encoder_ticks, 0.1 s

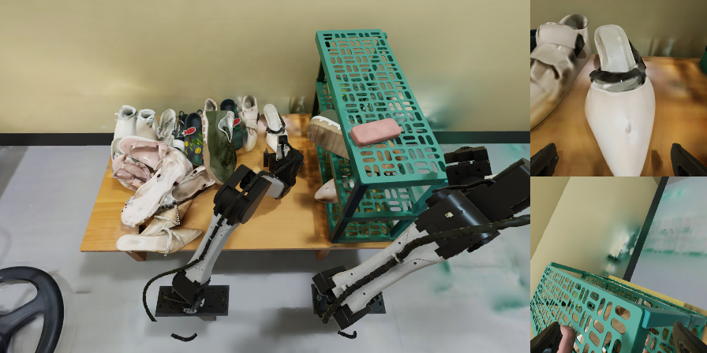R joints -64 60 104 -74 -27 34, 162 -391 461, 74 -50 -45, -65 -36 -67, 93. L joints -38 142 85 32 -41 -16, 538 -44 37, 94 11 -31, 10 -99 -3, 92. Camera -149 26 953, 53 -1 -85, -1 -100 1
1323,2727,3229,1205,1743,2434,93,1620,3667,3017,2414,1578,1870,92

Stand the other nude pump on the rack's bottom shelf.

1323,2727,3229,1205,1743,2434,93,1646,3723,3104,2383,1619,1890,93
